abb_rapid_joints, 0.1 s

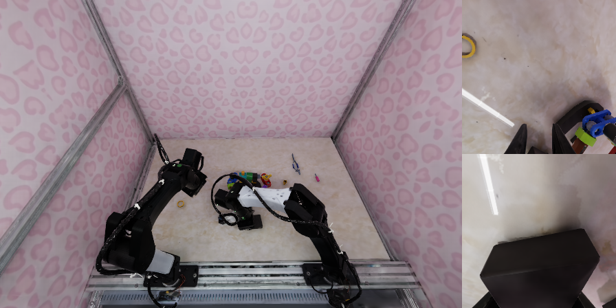R joints 60 126 94 -71 9 -33, 202 -4 21, 1 -26 -96, 100 6 0, 57. L joints -16 83 65 -51 0 -68, 317 213 140, 35 -10 -93, 73 -59 34, 25. Camera -133 67 872, 66 0 -75, -1 -100 -1
T_ROB_R: MoveAbsJ [59.9,125.7,93.8,-70.8,8.8,-32.7], vmax, fine, tool0;
T_ROB_R: g_MoveTo 56.6;
T_ROB_L: MoveAbsJ [-15.9,82.6,65.3,-50.6,0.2,-68.3], vmax, fine, tool0;
T_ROB_L: g_MoveTo 25.1;

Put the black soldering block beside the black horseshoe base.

T_ROB_R: MoveAbsJ [59.8,125.9,93.9,-70.5,8.8,-32.6], vmax, fine, tool0;
T_ROB_R: g_MoveTo 15.1;
T_ROB_L: g_MoveTo 25.6;
